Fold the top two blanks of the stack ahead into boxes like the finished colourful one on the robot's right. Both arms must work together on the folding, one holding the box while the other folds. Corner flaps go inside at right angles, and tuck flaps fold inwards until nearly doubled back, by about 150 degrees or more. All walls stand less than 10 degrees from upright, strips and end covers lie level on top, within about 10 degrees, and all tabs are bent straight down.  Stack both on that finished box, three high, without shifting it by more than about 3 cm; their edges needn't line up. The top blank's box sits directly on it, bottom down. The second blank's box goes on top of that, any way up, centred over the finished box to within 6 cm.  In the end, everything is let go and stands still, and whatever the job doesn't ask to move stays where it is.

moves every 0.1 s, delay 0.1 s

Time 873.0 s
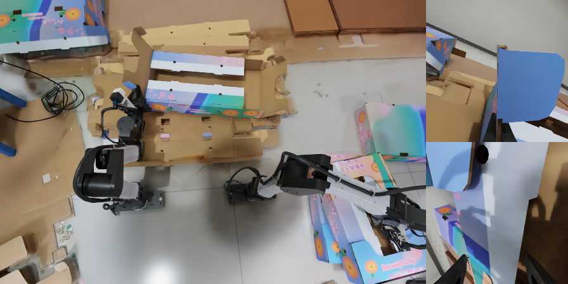C569 R656710267557581514421559484064 L435698380499484599591459494003

R504502499
R504498498
R505495498
R506493498
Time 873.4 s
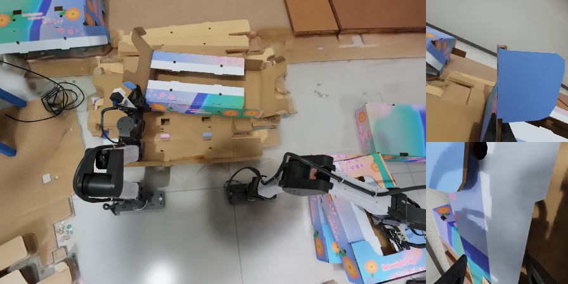C569 R657712268557581515420558485064 L435698380499484599591459494003

R505490498
R503489498
R502489498
R502489497
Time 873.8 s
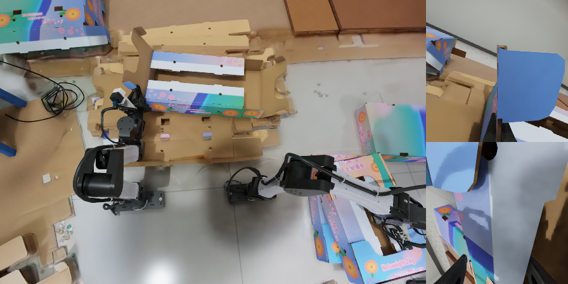C569 R658711268557581514420558484064 L435698380499484599591459494003

R502490497
R502492497
R502493497
R502493497
